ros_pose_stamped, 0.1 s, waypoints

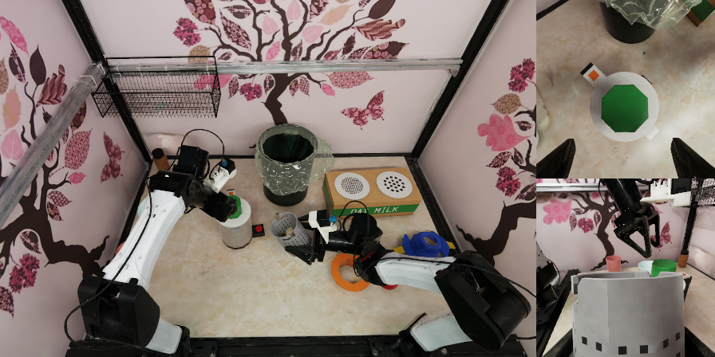R 247 0 222, 18 98 -2, 98 -18 -1, 76. L 346 192 239, 42 -31 -85, -61 -80 0, 88. Camera -132 62 905, 65 0 -76, -2 -100 -1
right_pose: {position: {x: 0.2468, y: -0.0001, z: 0.2225}, orientation: {x: -0.551, y: -0.452, z: -0.536, w: 0.452}}
right_gripper: {position: 0.0760}
left_pose: {position: {x: 0.3460, y: 0.1922, z: 0.2393}, orientation: {x: 0.912, y: -0.308, z: 0.256, w: 0.085}}
left_gripper: {position: 0.0882}

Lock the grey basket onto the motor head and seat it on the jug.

right_pose: {position: {x: 0.2469, y: -0.0004, z: 0.2233}, orientation: {x: -0.555, y: -0.452, z: -0.535, w: 0.450}}
right_gripper: {position: 0.0348}
left_pose: {position: {x: 0.3571, y: 0.1832, z: 0.2164}, orientation: {x: 0.914, y: -0.303, z: 0.254, w: 0.085}}
left_gripper: {position: 0.0884}
